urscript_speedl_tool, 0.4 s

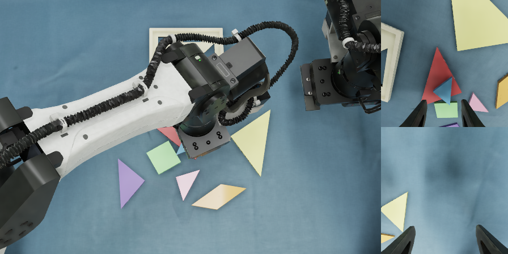R 228 754 286, -1 99 10, 100 0 9, 76. L 17 803 238, 3 100 3, 42 2 -91, 43. Camera 853, 1 96 30, 100 -1 0

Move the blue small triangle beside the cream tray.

speedl(in_tool([0.000, 0.002, 0.001, 0.00, 0.00, 0.00]), a=5) # right
rq_move(48) # right
speedl(in_tool([0.003, 0.001, -0.004, -0.01, 0.01, 0.01]), a=5) # left
rq_move(141) # left
